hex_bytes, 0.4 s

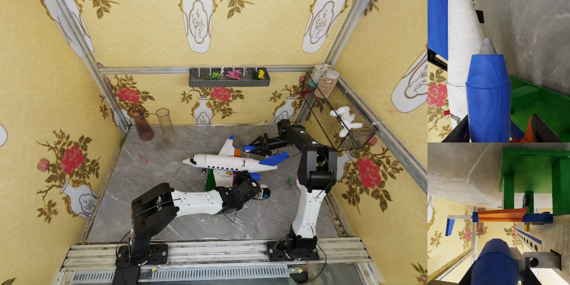R 191 698 543, -87 48 9, -10 1 -99, 43. L 139 714 383, 34 50 80, -7 86 -51, 62. Camera 849, 0 77 64, 100 0 0

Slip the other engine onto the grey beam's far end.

800800800800800800B028017F48017FD7FE801C2D
